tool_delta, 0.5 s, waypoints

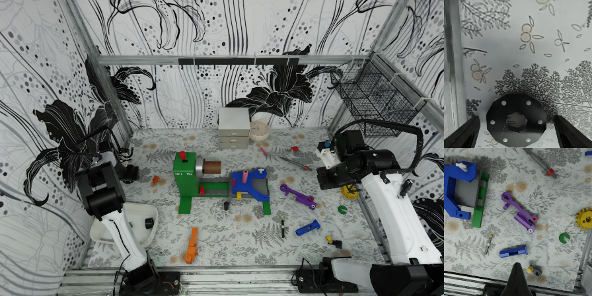R 344 634 384, -6 94 34, 98 0 17, 0. L -444 869 545, -1 96 26, 100 0 5, 81. Camera 884, 0 77 64, 100 0 0

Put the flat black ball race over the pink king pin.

R500499499499499500500 L501500501500499501501
